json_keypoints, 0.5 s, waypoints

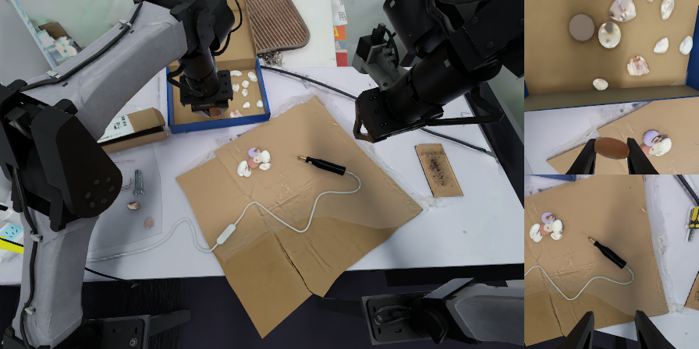R 299 -203 219, 26 5 -97, 26 -97 2, 40. L 449 72 99, 13 -7 -99, 5 -100 8, 30. Camera 61 7 564, 42 -6 -90, -7 -100 3
{"right": {"points": [267.8, -208.6, 334.8, 290.8, -174.1, 218.3, 306.3, -231.9, 219.6]}, "left": {"points": [432.8, 81.0, 217.6, 449.9, 47.4, 101.0, 447.7, 96.7, 97.0]}}

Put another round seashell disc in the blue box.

{"right": {"points": [307.4, -113.6, 264.9, 310.5, -84.9, 144.7, 333.0, -139.8, 146.8]}, "left": {"points": [496.9, 148.2, 209.9, 534.0, 112.9, 98.9, 536.3, 159.3, 94.7]}}
